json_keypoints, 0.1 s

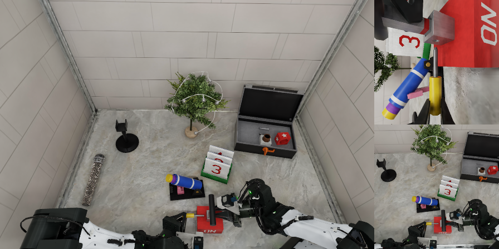R 141 -50 112, 1 93 -38, -100 1 -2, 18. L 134 57 82, 76 -50 -43, -49 -1 -87, 15. Camera -129 54 922, 65 -1 -76, 0 -100 1
{"right": {"points": [139.1, -161.5, 157.4, 160.0, -50.5, 112.5, 121.8, -50.2, 111.9]}, "left": {"points": [43.3, 117.2, 133.0, 125.3, 57.4, 66.8, 142.5, 57.6, 96.8]}}

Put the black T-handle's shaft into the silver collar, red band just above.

{"right": {"points": [139.2, -162.0, 155.2, 152.2, -51.3, 109.2, 129.6, -51.1, 109.0]}, "left": {"points": [44.1, 113.5, 132.7, 129.7, 53.7, 72.8, 139.6, 53.8, 90.2]}}
